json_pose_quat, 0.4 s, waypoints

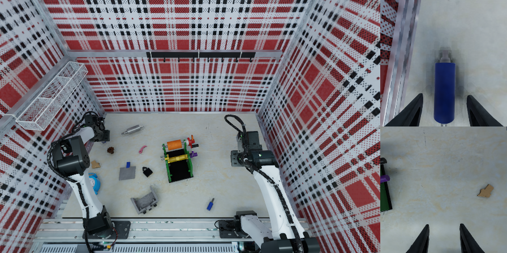R 256 -296 197, 50 0 -87, 1 -100 0, 39. L 502 478 29, 47 19 -86, 16 -98 -13, 57. Camera -124 -71 879, 65 0 -76, 0 -100 0
{"right": {"position": [0.256, -0.296, 0.197], "rotation": [0.000, 0.966, 0.005, 0.259], "gripper": 0.039}, "left": {"position": [0.502, 0.478, 0.029], "rotation": [0.083, -0.963, -0.063, -0.248], "gripper": 0.057}}

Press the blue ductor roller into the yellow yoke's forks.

{"right": {"gripper": 0.040}, "left": {"position": [0.510, 0.481, 0.018], "rotation": [0.082, -0.962, -0.059, -0.254], "gripper": 0.056}}
